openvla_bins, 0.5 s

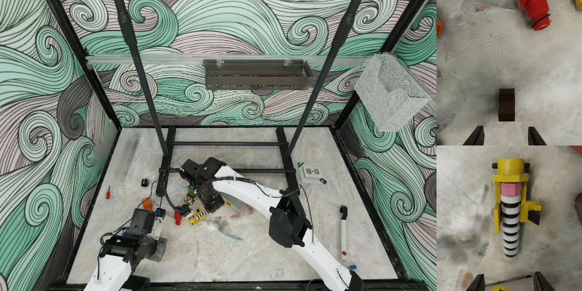R -31 227 818, -2 62 78, -51 -68 53, 40. L -210 342 741, 6 38 92, 97 20 -15, 38. Camera 844, 1 -63 -78

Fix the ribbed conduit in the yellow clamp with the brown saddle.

128 128 128 128 128 128 107 129 133 139 128 128 128 100
